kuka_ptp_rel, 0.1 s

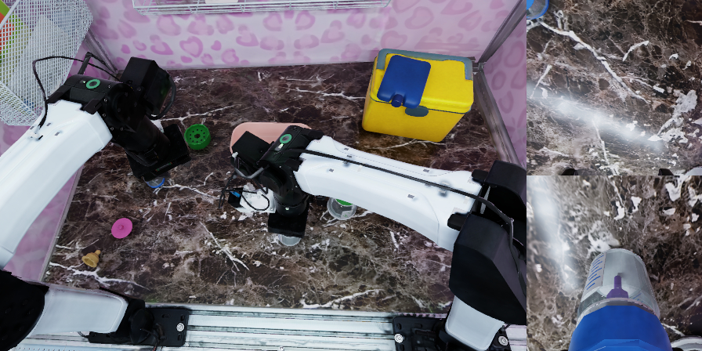R joints 55 110 88 -68 -1 -25, 203 -7 103, -2 0 -100, 99 -17 -2, 52. L joints -15 87 78 -71 0 -43, 288 224 174, 15 -4 -99, 45 -89 10, 44. Camera -4 -8 699, 46 9 -88, 4 -100 -8

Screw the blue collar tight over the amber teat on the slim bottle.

R: PTP_REL {A1 0.00, A2 0.00, A3 -0.12, A4 0.16, A5 -0.04, A6 8.21}
R: GRIP(11.0)
L: GRIP(45.6)
